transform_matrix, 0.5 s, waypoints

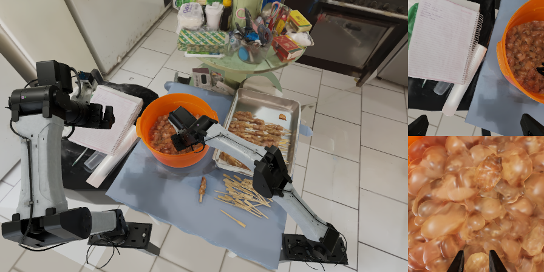R 352 166 64, 28 39 -88, 60 -78 -16, 27. L 276 390 307, 48 3 -88, 1 -100 -3, 95. Camera -105 41 853, 53 3 -85, 7 -100 1
right matrix: 0.748 0.604 0.277 0.352 0.486 -0.781 0.392 0.166 0.453 -0.158 -0.877 0.064; gripper: 0.027
left matrix: 0.876 0.011 0.482 0.276 -0.003 -1.000 0.029 0.390 0.483 -0.026 -0.875 0.307; gripper: 0.095

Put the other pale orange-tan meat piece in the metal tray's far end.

right matrix: 0.728 0.593 0.345 0.367 0.428 -0.785 0.447 0.165 0.536 -0.178 -0.825 0.100; gripper: 0.022
left matrix: 0.876 0.011 0.482 0.276 -0.003 -1.000 0.028 0.390 0.483 -0.026 -0.875 0.307
